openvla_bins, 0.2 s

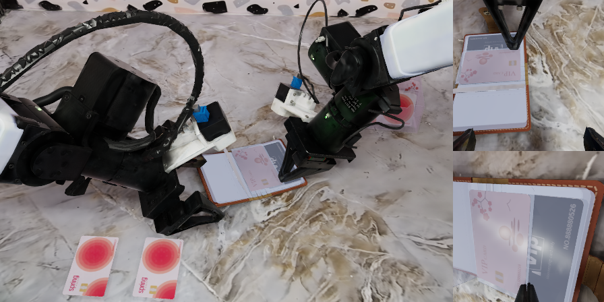R 92 34 635, -50 61 62, 81 7 58, 0. L -29 48 562, 70 29 65, 28 72 -63, 89. Camera 517, -1 -67 -74

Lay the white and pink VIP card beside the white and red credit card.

128 128 128 128 128 128 0 129 129 127 128 128 129 248
